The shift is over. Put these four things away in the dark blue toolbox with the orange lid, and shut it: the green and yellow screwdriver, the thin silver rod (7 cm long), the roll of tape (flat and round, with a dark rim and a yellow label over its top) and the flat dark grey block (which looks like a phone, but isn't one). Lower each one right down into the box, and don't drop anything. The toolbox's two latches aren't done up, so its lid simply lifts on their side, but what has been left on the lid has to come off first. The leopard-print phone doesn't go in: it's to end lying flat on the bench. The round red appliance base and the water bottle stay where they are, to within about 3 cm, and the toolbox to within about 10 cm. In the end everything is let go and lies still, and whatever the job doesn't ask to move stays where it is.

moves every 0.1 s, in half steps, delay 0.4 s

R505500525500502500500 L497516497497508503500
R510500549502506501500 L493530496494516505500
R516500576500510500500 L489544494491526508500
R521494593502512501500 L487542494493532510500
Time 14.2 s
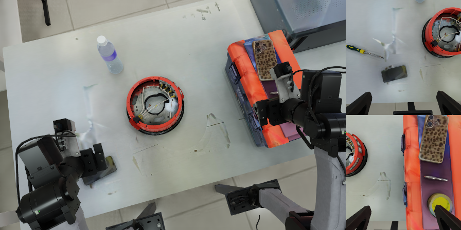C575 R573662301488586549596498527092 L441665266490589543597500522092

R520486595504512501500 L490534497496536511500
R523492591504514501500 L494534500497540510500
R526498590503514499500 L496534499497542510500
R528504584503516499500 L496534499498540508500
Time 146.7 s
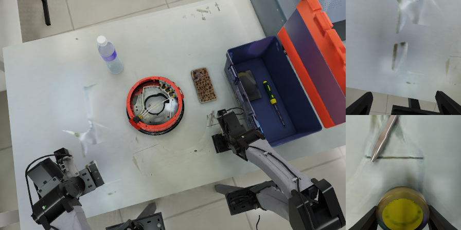C575 R554735285495598519596500526066 L430699249489597522590500544089

R541348484491496495490
R552354483489492494490
R564386489489490494490
R571418495489488494490
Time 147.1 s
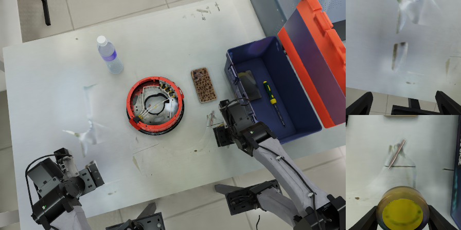C575 R552714290492597525597501526066 L430699249489597522590500544089

R574448498485486495490
R549468492487484496490
R548470501492482499490
R554474507496482501490
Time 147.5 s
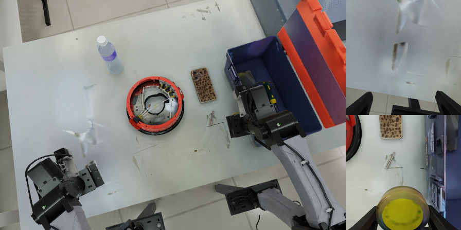C575 R560692294494596527597500522066 L430699249489597522590500544089

R572472519497484501490
R552474514499484502490
R546484513499482502490
R550494514499482504490
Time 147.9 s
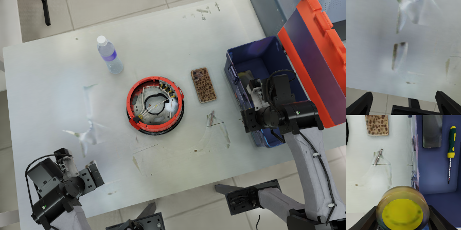C575 R570689296496598522597499523066 L430699249489597522590500544089

R567500519499484504490
R551496516501484503490
R540508519506482502490
R536520524508482502490
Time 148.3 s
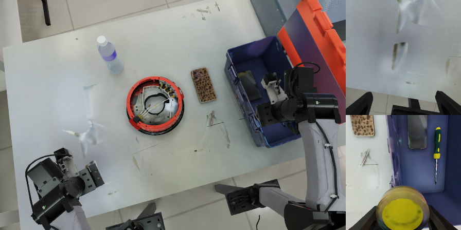C575 R582688300497598520597498524066 L430699249489597522590500544089

R547538530507484504490
R536536524503488503490
R517550520505488504490
R501558515508486502490
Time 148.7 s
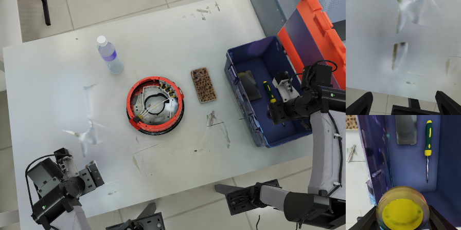C575 R592692301496598517597499525066 L430699249489597522590500544089

R498574512508488502490
R501550515510490501490
R502548520513492500490
R503556522513494500490
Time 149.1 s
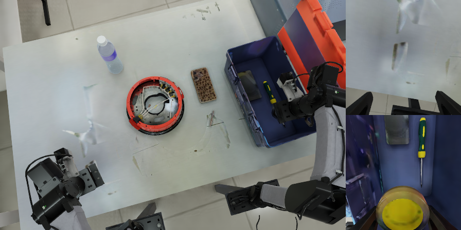C575 R598700303495599516596501526066 L430699249489597522590500544089

R501572517510494501490
R501572517508494502490
R502562521510494501490
R503550522512494502490
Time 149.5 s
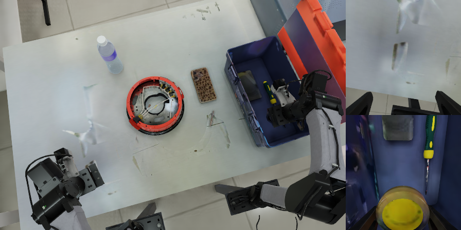C575 R598712303495599515596501528066 L430699249489597522590500544089

R502530521512494502490
R502522520510494501490
R500520519510494501490
R498522512506494502490
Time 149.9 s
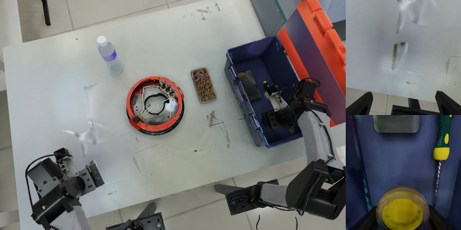C575 R598724302495599514596501528066 L430699249489597522590500544089

R498522508505494504490
R497516510505494504490
R498514508505494504490
R498514508503494503490
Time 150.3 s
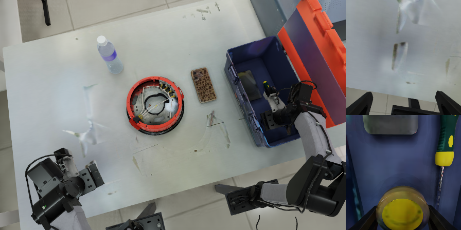C575 R598729304495598517596500528066 L430699249489597522590500544089

R496516507503494503490
R496512505503494503490
R496506505503494503490
R496502505503494503490
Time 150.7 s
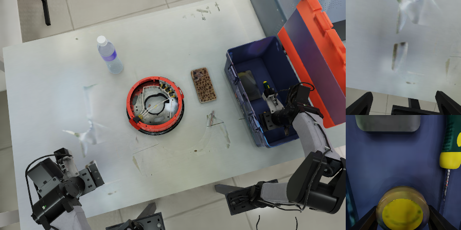C575 R598733304495598518596500528066 L430699249489597522590500544089

R494500505503494503490
R495500503503494503490
R496502501501494503490
R496500501501494503490
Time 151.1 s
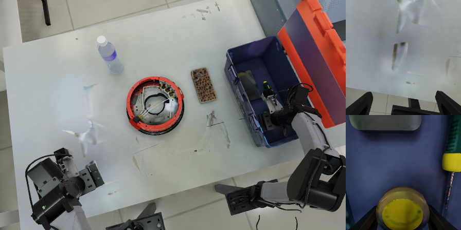C575 R598734304495598518596499528066 L430699249489597522590500544089

R496500501501494503490
R496500501501494503490
R496500501501494503490
R496500501501494503490
R496500501501494503490
R496500501501494503490
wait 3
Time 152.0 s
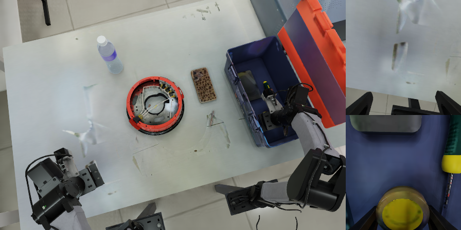C575 R598734305495598519596499529066 L430699249489597522590500544089

R498500499499500502516
R498500499499500502516
R498500499499500502514
hold
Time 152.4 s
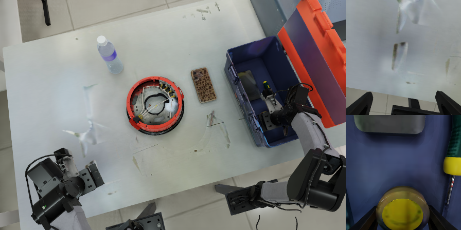C575 R598734305495598519595499531066 L430699249489597522590500544089

hold
hold
R501468498
R501436498
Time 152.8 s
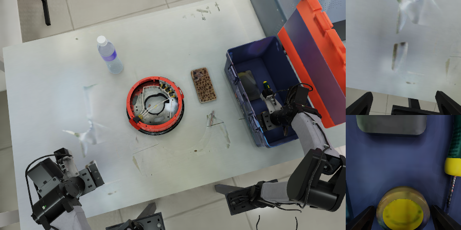C575 R598734305494598519595500531081 L430699249489597522590500544089

R501390503
R503350505
R501328498
R495330484
R482340471493510502500
R472348464491518503500
